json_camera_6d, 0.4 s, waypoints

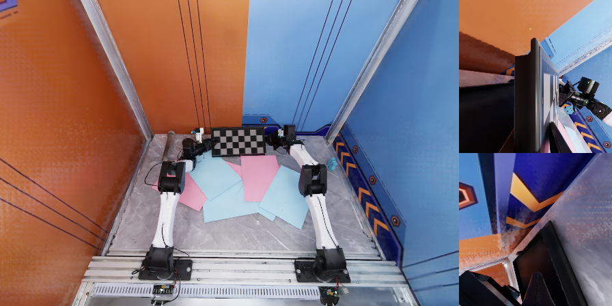R 215 -89 1164, -63 -19 76, 34 81 48, 0. L -76 -72 1114, 83 -44 34, 31 -15 -94, 28. Camera 873, 0 -65 -76
{"right": {"position": [0.215, -0.089, 1.164], "rotation": [0.703, -0.556, 0.443, 0.336, 0.809, 0.483], "gripper": 0.000}, "left": {"position": [-0.076, -0.072, 1.114], "rotation": [-0.467, -0.884, -0.017, 0.311, -0.146, -0.939], "gripper": 0.028}}

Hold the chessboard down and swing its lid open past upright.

{"right": {"position": [0.211, -0.072, 1.174], "rotation": [0.699, -0.532, 0.477, 0.341, 0.835, 0.432], "gripper": 0.000}, "left": {"position": [-0.077, -0.073, 1.114], "rotation": [-0.467, -0.884, -0.020, 0.312, -0.144, -0.939], "gripper": 0.025}}
